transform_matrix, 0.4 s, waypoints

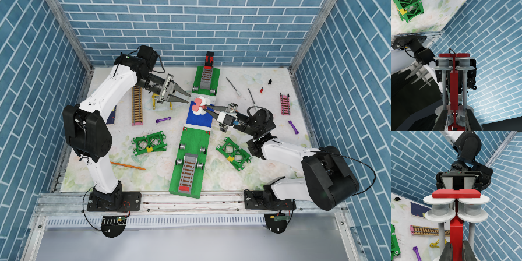R 261 -48 285, 35 92 17, 70 -38 60, 12. L 295 25 299, -24 -92 -32, 69 -39 61, 20. Camera -171 13 890, 49 -3 -87, -1 -100 2
right matrix: -0.620 0.705 0.345 0.261 0.085 -0.377 0.922 -0.048 0.780 0.601 0.173 0.285; gripper: 0.012
left matrix: 0.681 0.691 -0.242 0.295 0.074 -0.394 -0.916 0.025 -0.728 0.606 -0.320 0.299; gripper: 0.020

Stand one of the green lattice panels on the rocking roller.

right matrix: -0.496 0.779 0.383 0.270 0.160 -0.351 0.922 -0.072 0.853 0.519 0.049 0.278; gripper: 0.000
left matrix: 0.819 0.537 -0.204 0.296 0.073 -0.450 -0.890 0.042 -0.569 0.714 -0.408 0.291; gripper: 0.092
